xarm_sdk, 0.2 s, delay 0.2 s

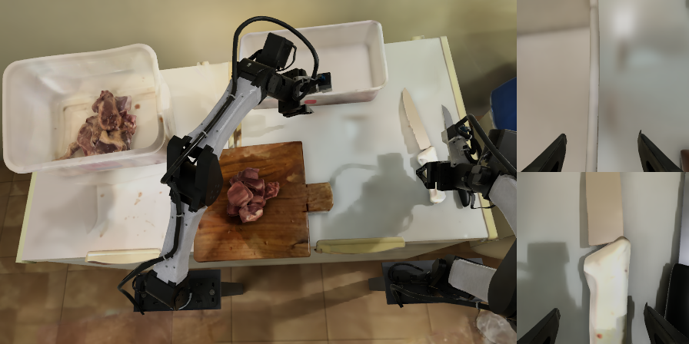R 265 -346 38, 43 25 -87, 9 -97 -24, 75. L 475 -51 87, 13 -58 -80, -98 3 -18, 63. Camera 3 -15 901, 32 12 -94, -3 -99 -14
right.set_servo_cartesian([265.4, -345.9, 37.7, -164.7, -26.0, -1.7])
right.set_gripper_position(694)
left.set_servo_cartesian([475.4, -51.1, 87.4, -167.5, -34.6, -98.9])
left.set_gripper_position(587)

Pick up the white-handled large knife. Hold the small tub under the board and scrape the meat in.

right.set_servo_cartesian([269.6, -343.7, 23.7, -165.1, -24.9, -2.0])
right.set_gripper_position(685)
left.set_servo_cartesian([479.2, -58.2, 76.6, -167.7, -34.3, -97.4])
left.set_gripper_position(585)
